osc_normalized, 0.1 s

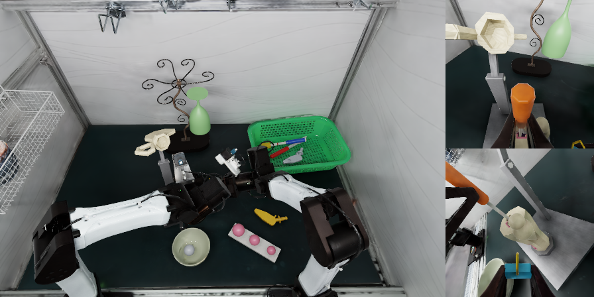R 311 -35 156, 5 93 -36, 74 -28 -61, 27. L 313 56 224, 89 29 -37, 31 -95 2, 15. Camera -140 -65 878, 65 0 -76, -1 -100 0

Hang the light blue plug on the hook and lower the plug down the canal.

[0.000, 0.000, 0.000, 0.000, 0.000, 0.000, 1.00, -0.004, -0.007, 0.003, -0.006, -0.012, -0.002, 1.00]
